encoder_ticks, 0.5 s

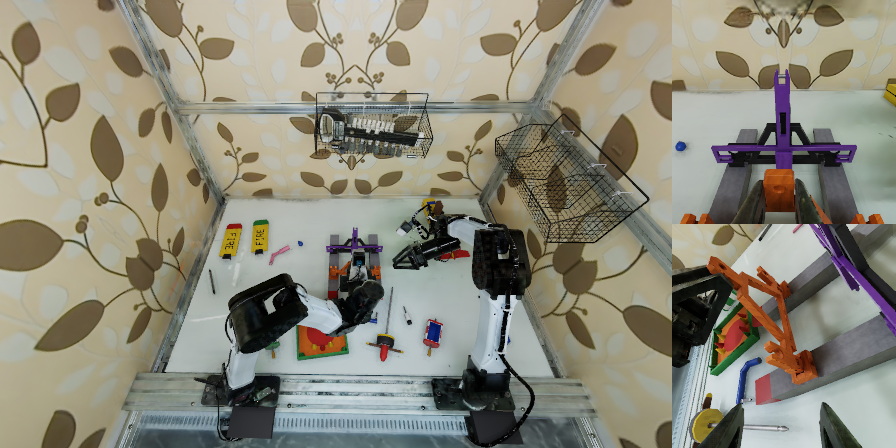R joints 2 126 87 -66 -64 -62, 356 -141 96, -16 89 -42, 75 -17 -64, 48. L joints -62 112 49 42 -62 -18, 333 -7 137, 99 2 -17, 2 -100 0, 18. Camera -124 31 871, 64 3 -77, 2 -100 -2
2069,3476,3038,1293,1325,1347,48,1347,3321,2610,2522,1340,1842,18

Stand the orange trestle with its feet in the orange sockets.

2069,3476,3038,1293,1325,1347,48,1345,3348,2602,2557,1339,1836,0
